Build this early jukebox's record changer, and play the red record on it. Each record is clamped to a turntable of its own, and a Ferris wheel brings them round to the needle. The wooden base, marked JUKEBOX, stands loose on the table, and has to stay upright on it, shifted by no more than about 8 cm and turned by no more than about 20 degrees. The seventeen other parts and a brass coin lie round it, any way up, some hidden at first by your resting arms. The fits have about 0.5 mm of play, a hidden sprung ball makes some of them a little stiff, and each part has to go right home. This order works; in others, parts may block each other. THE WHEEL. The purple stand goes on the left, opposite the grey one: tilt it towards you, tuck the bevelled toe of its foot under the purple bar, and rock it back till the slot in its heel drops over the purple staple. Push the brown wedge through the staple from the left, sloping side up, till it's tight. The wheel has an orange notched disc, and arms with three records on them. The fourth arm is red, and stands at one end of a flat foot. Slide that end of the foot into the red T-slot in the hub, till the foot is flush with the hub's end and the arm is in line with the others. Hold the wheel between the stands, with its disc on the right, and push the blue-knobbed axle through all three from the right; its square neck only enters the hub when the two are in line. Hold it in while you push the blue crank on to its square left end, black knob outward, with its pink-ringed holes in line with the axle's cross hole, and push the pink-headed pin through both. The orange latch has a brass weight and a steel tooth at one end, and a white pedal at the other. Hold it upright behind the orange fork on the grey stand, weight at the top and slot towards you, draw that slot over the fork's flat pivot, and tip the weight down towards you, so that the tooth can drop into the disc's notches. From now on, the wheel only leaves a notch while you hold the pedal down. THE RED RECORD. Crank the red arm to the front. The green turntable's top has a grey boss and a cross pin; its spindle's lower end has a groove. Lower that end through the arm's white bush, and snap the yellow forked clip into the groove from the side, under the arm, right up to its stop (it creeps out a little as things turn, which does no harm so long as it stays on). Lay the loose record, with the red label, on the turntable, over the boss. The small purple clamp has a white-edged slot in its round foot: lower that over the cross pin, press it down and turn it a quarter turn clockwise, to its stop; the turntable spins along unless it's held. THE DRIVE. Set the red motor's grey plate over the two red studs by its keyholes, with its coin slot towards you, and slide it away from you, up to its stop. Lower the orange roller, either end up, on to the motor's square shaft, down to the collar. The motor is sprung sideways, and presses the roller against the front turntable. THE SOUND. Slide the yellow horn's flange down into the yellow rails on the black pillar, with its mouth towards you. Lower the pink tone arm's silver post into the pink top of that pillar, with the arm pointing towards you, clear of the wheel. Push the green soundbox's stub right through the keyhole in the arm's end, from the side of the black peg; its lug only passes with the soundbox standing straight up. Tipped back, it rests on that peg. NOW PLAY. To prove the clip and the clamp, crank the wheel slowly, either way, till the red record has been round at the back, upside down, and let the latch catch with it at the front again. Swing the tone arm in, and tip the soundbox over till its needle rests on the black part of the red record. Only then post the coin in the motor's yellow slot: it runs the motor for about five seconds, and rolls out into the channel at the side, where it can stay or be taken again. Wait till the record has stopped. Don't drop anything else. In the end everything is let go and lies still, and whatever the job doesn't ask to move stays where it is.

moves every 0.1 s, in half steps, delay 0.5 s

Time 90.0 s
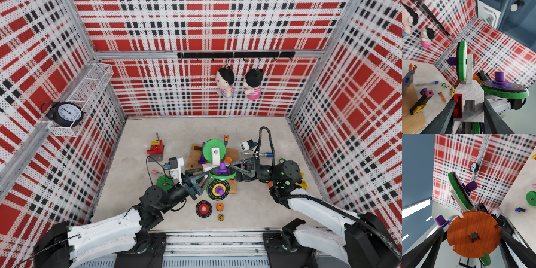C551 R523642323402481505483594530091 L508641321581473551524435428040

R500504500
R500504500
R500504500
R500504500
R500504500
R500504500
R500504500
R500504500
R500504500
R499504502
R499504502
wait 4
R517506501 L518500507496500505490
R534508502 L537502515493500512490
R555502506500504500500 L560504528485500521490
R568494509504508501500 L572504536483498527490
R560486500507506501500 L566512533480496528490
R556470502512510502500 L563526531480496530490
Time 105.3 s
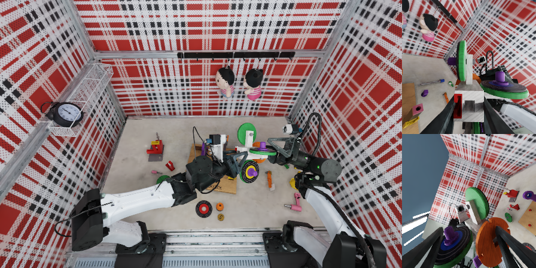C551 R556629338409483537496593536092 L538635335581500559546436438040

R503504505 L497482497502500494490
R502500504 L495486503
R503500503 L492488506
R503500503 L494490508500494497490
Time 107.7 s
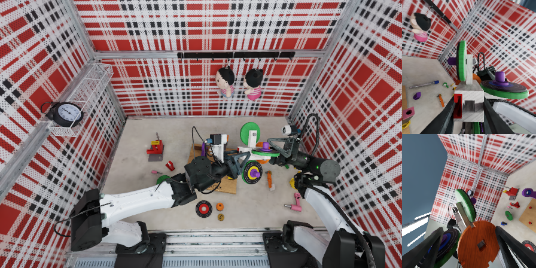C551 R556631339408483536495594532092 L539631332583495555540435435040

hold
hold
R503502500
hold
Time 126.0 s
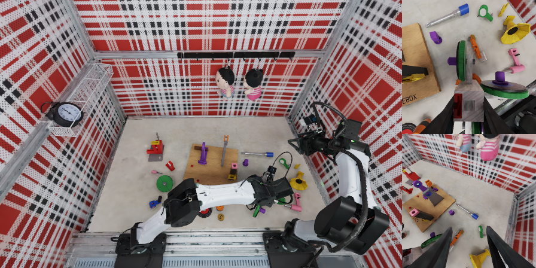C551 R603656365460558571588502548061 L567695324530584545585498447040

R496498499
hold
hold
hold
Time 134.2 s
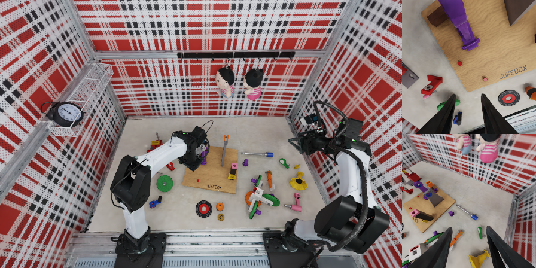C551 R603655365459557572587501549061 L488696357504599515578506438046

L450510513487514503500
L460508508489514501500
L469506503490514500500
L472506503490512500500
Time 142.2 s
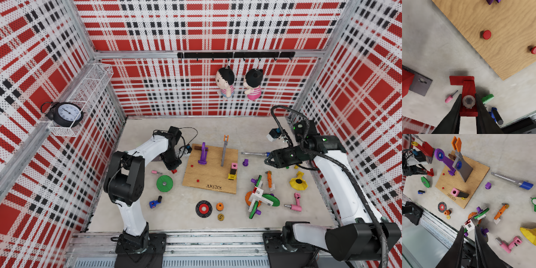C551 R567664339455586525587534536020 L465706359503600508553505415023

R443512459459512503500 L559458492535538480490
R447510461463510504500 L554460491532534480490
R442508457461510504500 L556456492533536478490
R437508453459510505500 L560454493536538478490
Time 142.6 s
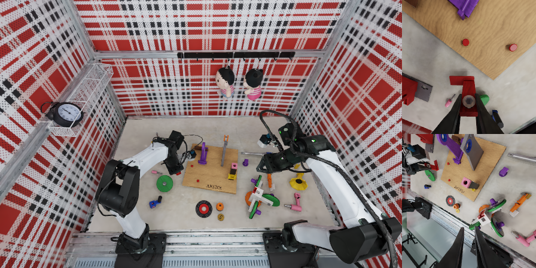C551 R559666332455588513587540530020 L470704355508599515541510409023

R440508456462508505500 L556458492532534480490
R460502473473508504500 L561454488533538478490
R480500489483508502500 L565450487538542477490
R491498495489506501500 L570450478539548475490
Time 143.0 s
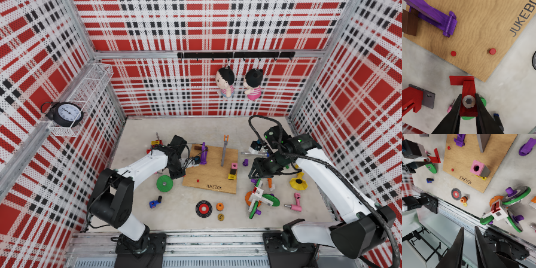C551 R550669325455589498587545519020 L476702351516596523525519405023

R493500496492502501500 L576446474543552473490
R493500496493500502500 L577442476543552473490
R493500496493500502500 L580442475544552472490
R493498496 L580440475543552470490
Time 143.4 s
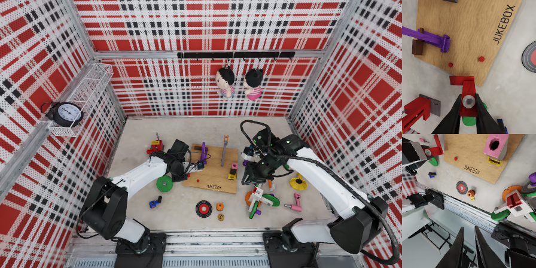C551 R544670320454588488587548512020 L481700348524593528511526404023

R494496498 L578440474543552470490
R497496500 L577438473543554470490
R499496502 L579436470543554470490
L579434467544554469490
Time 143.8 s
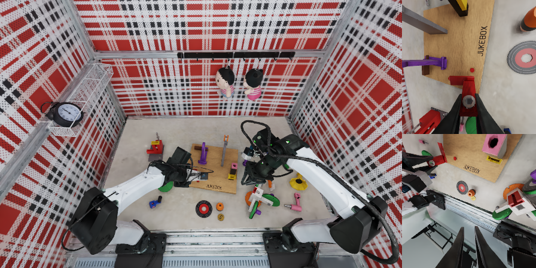C551 R544670320453587487587548509020 L489698342537587532491538408023

L579432467544554469490
L578432466542554468490
L576430464542554468490
L576430461542554468490
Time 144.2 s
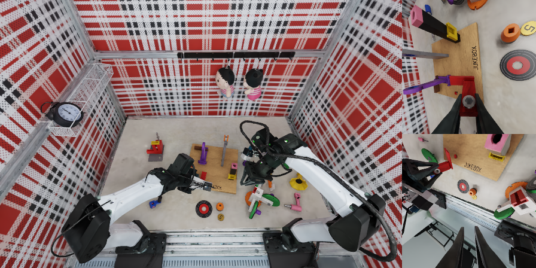C551 R543670319453587485587549508020 L498695336551580533472551419023

L574430457542556468490
L571428458540552468490
L565434463537548468490
L555440468531542471490
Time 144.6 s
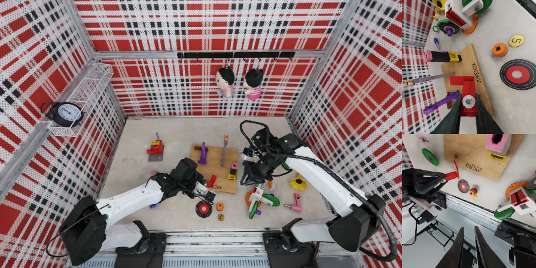C551 R543669319453587485587549508020 L507692330563572529457564436023

L542450478525530476490
L536456478521526478490
L535454480519524477490
L535454480518524478490
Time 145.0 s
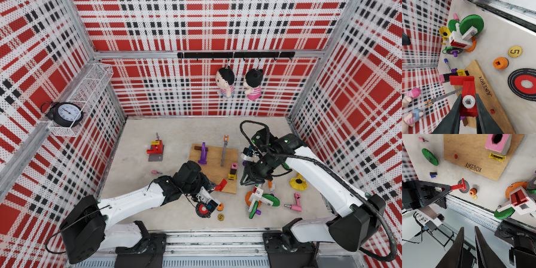C551 R543669319453587485587549508020 L515688325575563522449575457023

L532456480518522478490
L532454480518522478490
L532452480518522478490
L531452481515520479490
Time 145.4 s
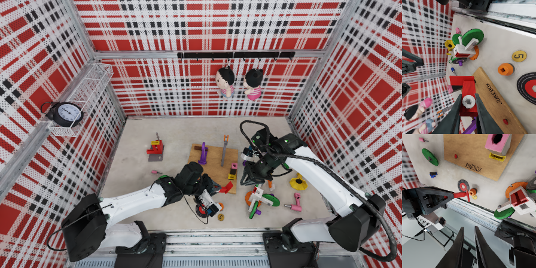C551 R543669319453587485587549508020 L520685322580558516448580471023

L527454486514516480490
L523452491512512479490
L521452494511510480490
L521452494509510479490
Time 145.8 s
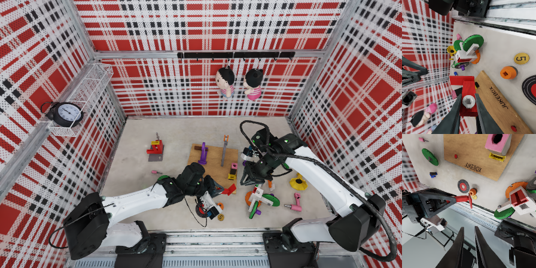C551 R543669319453587485587549508020 L522685320582556512447582477023

L518452494509508479490
L519452495508508481490
L517458496508506484490
L511464496507504485490
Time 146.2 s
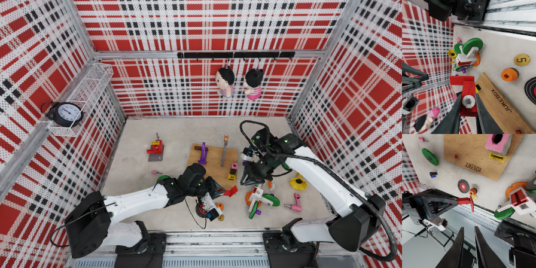C551 R543669319453587485587549508020 L523685318582556510447582481023

L508470499506502489490
L504480501504502493490
L502494501
hold
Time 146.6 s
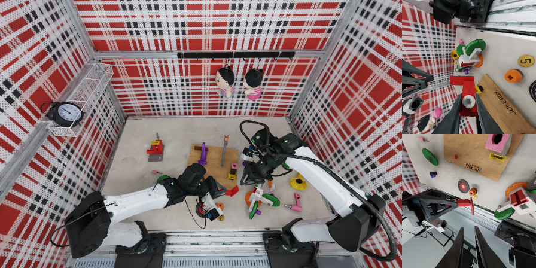C551 R543669319453587485587549508020 L524683318584553509449584483023

L497504503
L497504503
L497504503
hold
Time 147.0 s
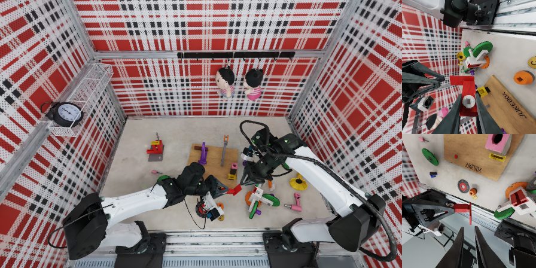C551 R543669319453587485587549508020 L526679318588547509454588487023

R494512498
R488522495501500498500
R485530493
R488536490499502494500
R494526495499504494500
R495522496500506497500
R495522496
R495526493
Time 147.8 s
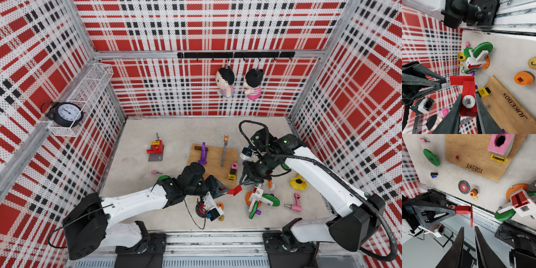C551 R542670319452587485587549510020 L526679317588547508454588487023

R494524492
R495524493
R498520493
R501514496
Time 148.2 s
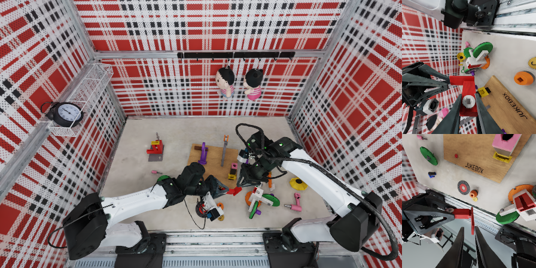C551 R540673319453587485587548510020 L526679317588547508454588487023

R502510494
R504508493
R504508493
R505508491
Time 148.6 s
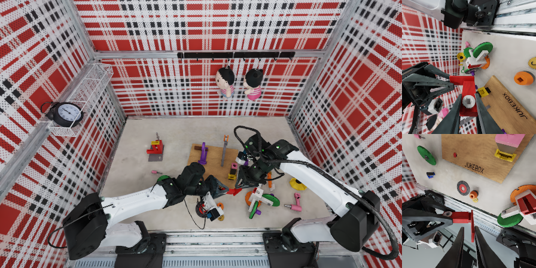C551 R538676319453587485587548509020 L526679317588547508454588487023

R505506494
R504502495
hold
hold
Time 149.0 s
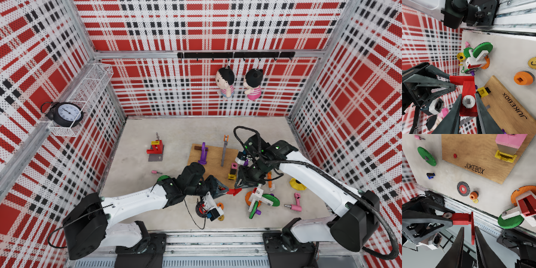C551 R538677319453587486587548509020 L526679317588547508454588487023

R500500500500500500480
R500502500500500500480
R500502500500500500494
hold
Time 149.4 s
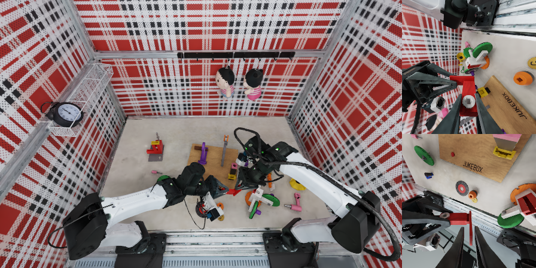C551 R539677318454588486588548508020 L526679317588548508454588487023

hold
hold
hold
hold
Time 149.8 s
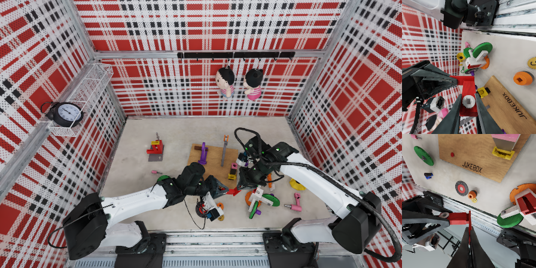C551 R539677318454588486588547508004 L526679317588548508454588487023

hold
hold
L502500501500498500514
L502500501500498500512
L500500503500498500511
L499498504
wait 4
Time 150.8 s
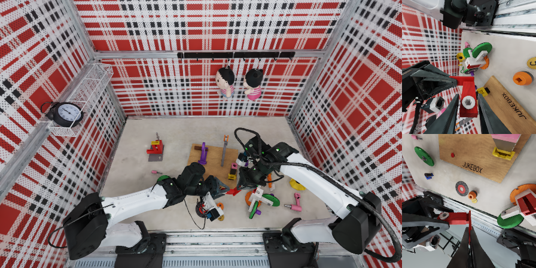C551 R539678318454588487588548508004 L526680317587548508453587487035

hold
hold
hold
hold
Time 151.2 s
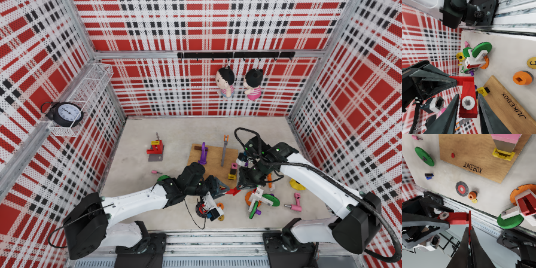C551 R539678318454588487588548508004 L526680317587548508453587487035

R509500502499506494497
R519502505499512489497
R535504511499524479497
R548506517501534470497
R559504520502542466497
R565502522505546463497
R568498525506548461497 L478486498
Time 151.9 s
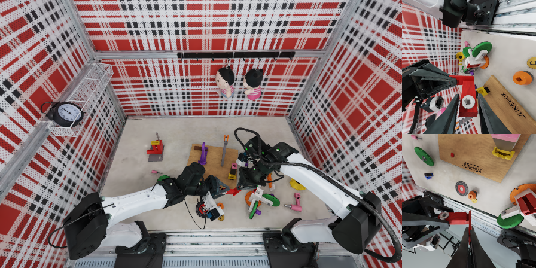C551 R539678318454588486588547507004 L526680318587548509453587486035

R569496526506548461497 L457474498
R568494528506548461497 L441468493
R566494526508546462497 L438476488
R556494523507536469497 L450498479496506507500
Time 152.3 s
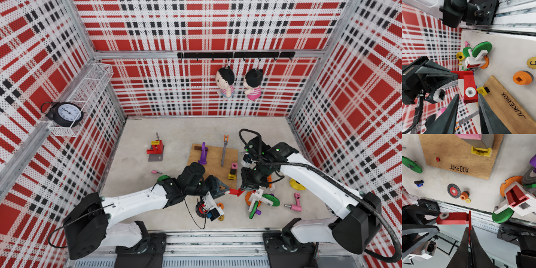C551 R544680318464593489593536494004 L526680318587548509453587486035

R553498520507534469497 L468516479494508511500
R550498521506532471497 L481524482494508511500
R545498521504530473497 L490524487495508509500
R536496519505522478497 L493520489496506507500
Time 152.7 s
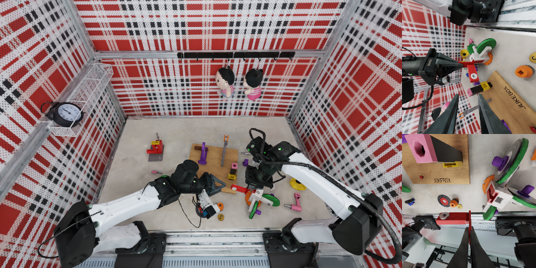C551 R551681320478597494594520474004 L521673319589544512457590487035

R530500517506516484497 L495516491498506506500
R524504515506512487497 L494514492498506506500
R524508515506512487497 L495512493497504503500
R523514513506510487497 L497508495
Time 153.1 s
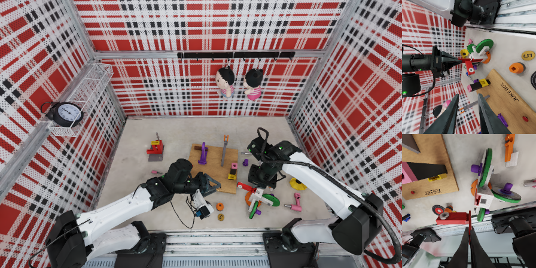C551 R557681322489599497591509460004 L516671318588545512456589487035

R524520512506510487497 L500506497
R522516511505508488497 L500506497
R518510512503506490497 L498506499
R515504513505506491497 L498506499
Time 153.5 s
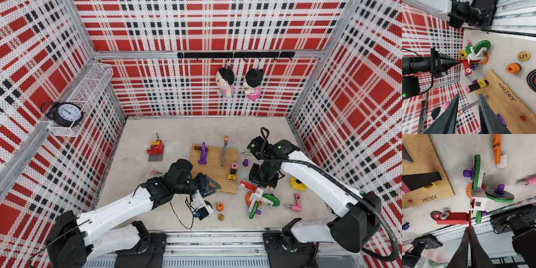C551 R559682323494600498589504454004 L516673317588547510454588487035

R517504511505504491497 L500506500
R515502510505504491497 L500506500
R515502510505504491497 L500504500
R514502509504504493497
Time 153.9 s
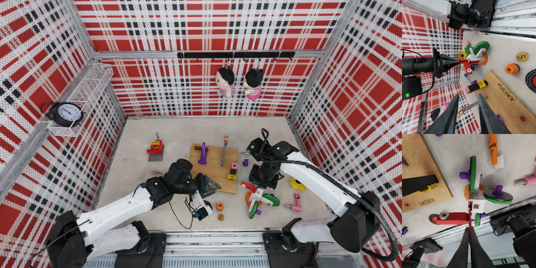C551 R560684323496600498588502452004 L516673316588547509454588487035

R511502506
R506502502
hold
hold
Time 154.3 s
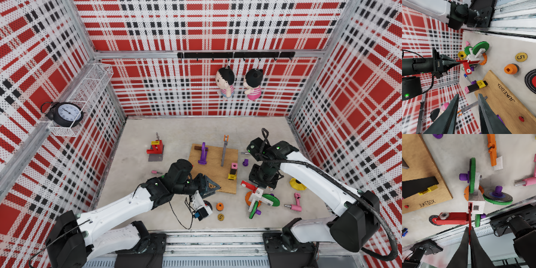C551 R561684323497600499587502451004 L515673316588548509454588487035

hold
hold
R498502499
R496504499
